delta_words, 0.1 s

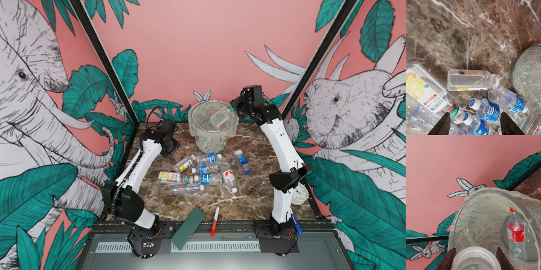R 164 498 604, -24 51 82, 57 77 -31, 39. L -163 680 440, 3 94 35, 64 -28 72, 50. Camera 890, 0 78 63, 100 0 0

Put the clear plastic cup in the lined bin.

R left 16 up 8 away 32 tipaway 8 cw 2 tipright 2 close 3 L left 22 down 13 near 24 tipnear 4 ccw 8 open 1
